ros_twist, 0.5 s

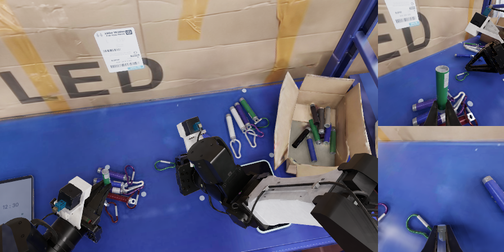R 366 20 16, 68 37 -64, 29 -93 -24, 12. L 317 184 67, 73 -66 -17, -68 -74 -5, 11. Camera 56 65 748, 47 -9 -88, -20 -98 0

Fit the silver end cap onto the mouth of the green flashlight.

right_twist: {linear: {x: -0.003, y: -0.005, z: 0.070}, angular: {x: -0.01, y: 0.00, z: 0.01}}
right_gripper: {position: 0.009}
left_twist: {linear: {x: 0.000, y: -0.032, z: 0.012}, angular: {x: 0.40, y: 0.07, z: -0.18}}
left_gripper: {position: 0.000}
